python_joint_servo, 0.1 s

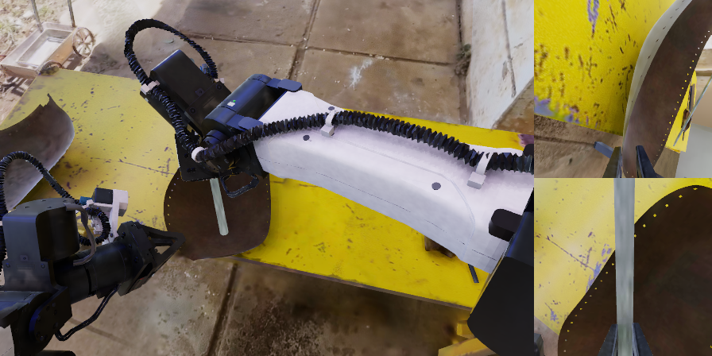R joints 59 138 125 -44 12 36, 339 182 106, 44 34 -83, 37 -91 -18, 12. L joints 4 53 5 2 36 -45, 220 226 45, 60 -55 -59, 27 -55 79, 12. Camera 33 41 553, 52 9 -85, 10 -99 -5
right.servo_j([1.023, 2.414, 2.181, -0.774, 0.201, 0.632])
right.gripper.move(0.012)
left.servo_j([0.069, 0.925, 0.079, 0.038, 0.627, -0.793])
left.gripper.move(0.012)

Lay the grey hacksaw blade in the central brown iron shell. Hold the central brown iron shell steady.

right.servo_j([1.028, 2.412, 2.137, -0.725, 0.226, 0.648])
right.gripper.move(0.000)
left.servo_j([0.073, 0.935, 0.079, 0.031, 0.605, -0.791])
left.gripper.move(0.000)
